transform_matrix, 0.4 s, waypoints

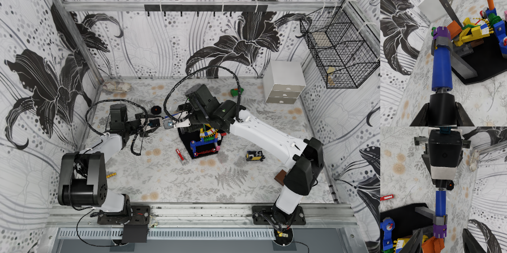R 311 80 250, 42 58 -70, 75 22 63, 50. L 359 182 149, 51 -75 -41, -78 -21 -59, 28. Camera -125 39 903, 52 1 -86, 0 -100 -1
right matrix: -0.518 0.746 0.419 0.311 0.785 0.220 0.579 0.080 0.340 0.629 -0.699 0.250; gripper: 0.050
left matrix: -0.359 -0.780 0.512 0.359 -0.625 -0.206 -0.753 0.182 0.693 -0.590 -0.413 0.149; gripper: 0.028

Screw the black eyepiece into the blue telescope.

right matrix: -0.518 0.745 0.420 0.311 0.785 0.219 0.580 0.080 0.340 0.630 -0.698 0.250
left matrix: -0.622 -0.413 0.665 0.363 -0.694 -0.102 -0.713 0.178 0.362 -0.905 -0.224 0.149; gripper: 0.000
